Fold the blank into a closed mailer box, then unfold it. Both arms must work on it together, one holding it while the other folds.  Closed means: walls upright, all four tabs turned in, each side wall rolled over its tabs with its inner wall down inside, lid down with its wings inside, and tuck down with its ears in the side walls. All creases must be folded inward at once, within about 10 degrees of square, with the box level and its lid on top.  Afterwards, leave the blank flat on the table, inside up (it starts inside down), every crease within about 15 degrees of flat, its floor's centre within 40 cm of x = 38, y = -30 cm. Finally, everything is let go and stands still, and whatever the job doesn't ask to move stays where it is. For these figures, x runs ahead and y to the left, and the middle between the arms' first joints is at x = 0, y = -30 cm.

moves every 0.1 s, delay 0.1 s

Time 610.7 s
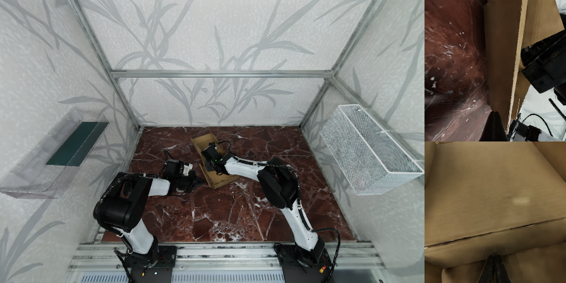C550 R501697373487580558598500522000 L490690340580553527549416521000

R502511498498498499500 L507485511508502496500
R502511498498498499500 L507484511508502496500
R502511497498498498500 L507484511508502496500
R503511497498498498500 L507484511508502496500
R503511497498498498500 L507484512508502495500
R503511497498498498500 L508484512509502495500
R503511497498498498500 L507484512509502495500
R503511497498498498500 L507484511508502496500
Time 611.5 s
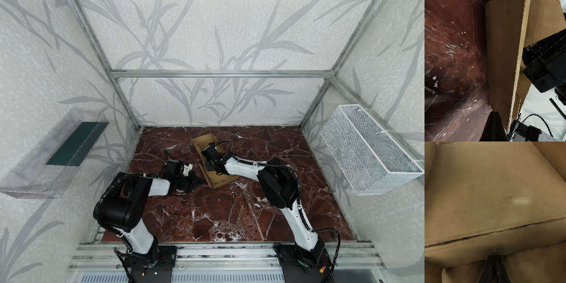C550 R501697374487580558598500522000 L490690341580554527549416521000

R503511497497498498500 L507485510507502496500
R503511496497499499500 L507486510507502496500
R503511496497499499500 L507486510507502496500
R504510496497499498500 L507485510507502496500
R502500496499500499500 L495483500504501498500
R501490495500501500500 L484481491500500500500
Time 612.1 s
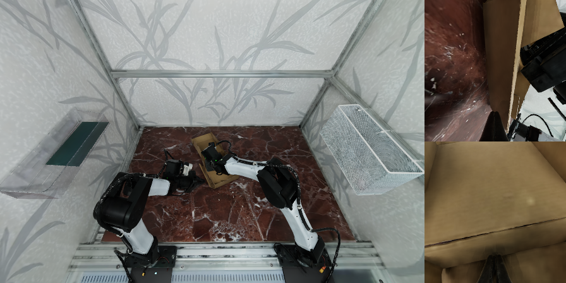C550 R501697374486580559597500523000 L490690341580553527549415521000

R501491494 L485481491
R502477496495498499500 L478476495504501503500
R504463499491495498500 L473477497506504507500
R503461499491494498500 L475478500506504506500
R501455508491494498500 L472473504509504508500
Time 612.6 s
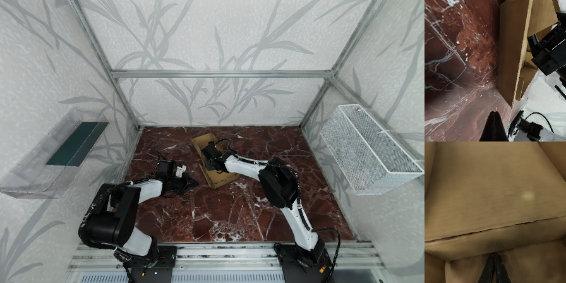C550 R501694374486583554597500525000 L480687336576560526555420525000

R501459508489494497500 L470473504510505510500
R499466506490494497500 L474475504509504509500
R500481503492496497500 L471473504510505510500
R501496501493497496500 L468474503510505512500
R499500501496498497500 L472476504509504510500
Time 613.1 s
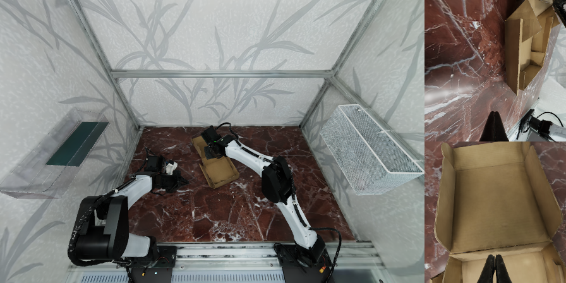C550 R499682380484587546595502530000 L469681335569568526565427520000

R497497507498498498500 L489477505509503513500
R496491513 L505480505507502516500
R495488514 L513479507507500519500
R500493506 L514477511508498520500
R503498498 L506480515507495514500
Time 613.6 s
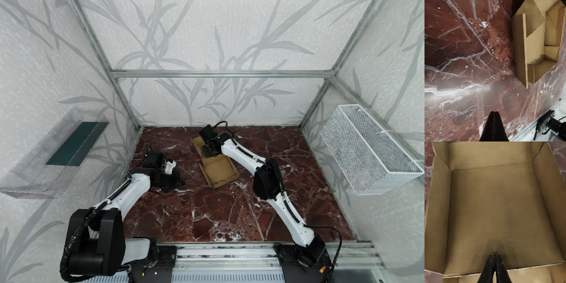C550 R497686384485589543595500531000 L466678332557578525578439514000

R500500498 L500483516506494507500
R501503497 L497486516506494502500
R502503496498499499500 L499485515506496500500
R502504495497499498500 L501483516507497498500
R502508495496499497500 L502483515507498498500
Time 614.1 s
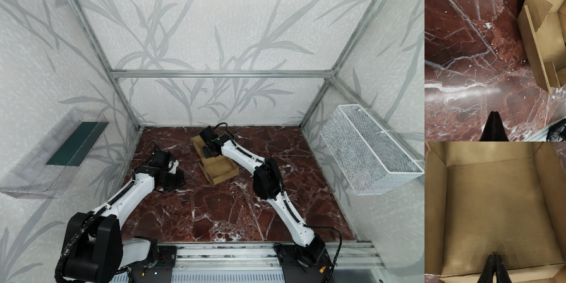C550 R497689386484588545595501531000 L467678332545586525586451515000

R501511497496499497500 L503482516508498497500
R501514499496499497500 L503482516508498497500
R501515499496499498500 L504482516508498497500
R501514499496499498500 L504482516508498497500
R502508497497499498500 L504482516508498497500
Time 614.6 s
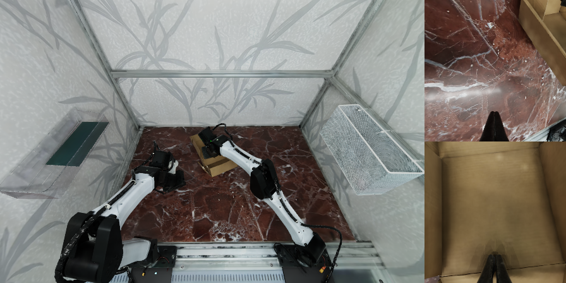C550 R496694387485589544595501531000 L467678332544586525586451515000

R502505498497500498500 L504482516508498497500
R502503497 L504482516508499497500
R501502498 L504482516508499497500
R502504498 L504483515508499497500
R501507499 L504484515507499497500
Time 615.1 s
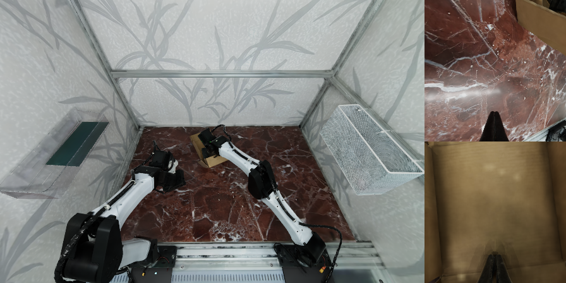C550 R496697388486590542595500531000 L467677332544586526586451516000

R501509499 L503484514507499497500
R501509499 L503485514507500497500
R502509499 L504485514507500497500
R501509499 L504485514507500497500
R501509499 L504485514507500497500
R502509499 L504485514507500497500
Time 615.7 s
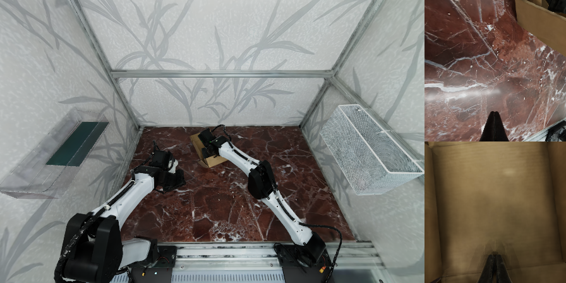C550 R495697388486589542595500531000 L467677332544586526586451516000

R502509498 L504485514507500497500
R502509498 L504485514507500497500
R502509497 L504486512506500497500
R502509497 L503490508504500498500
R502509497 L502495504
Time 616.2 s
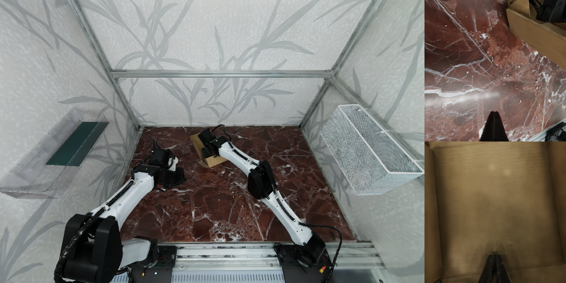C550 R495697388486589542595500531000 L468674335545584530585449514000

R502509497 L501497502
R502509497 L501498501
R502509497 L501498501
R502509497 L501498501
R502509497 L501498501
R502509497 L501498501
R502509497 L501498501
R503509497 L501498501
R502508498
R502509497
R502508497
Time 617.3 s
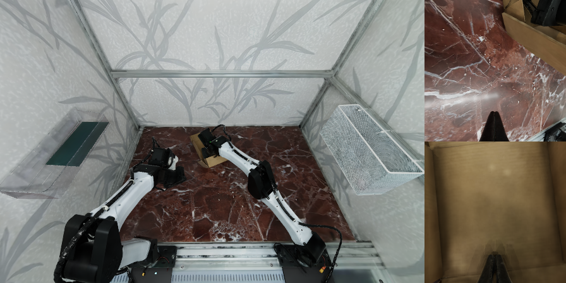C550 R495697388486589543595500531000 L468673336546583531585449513000

R503508498
R502508497
R502508497 L500495514500497494500
R503508497 L501489528501495488500
R502508497 L501488532500494487500
R502508498 L503490535499494485500
R502508497 L504490535498494483500
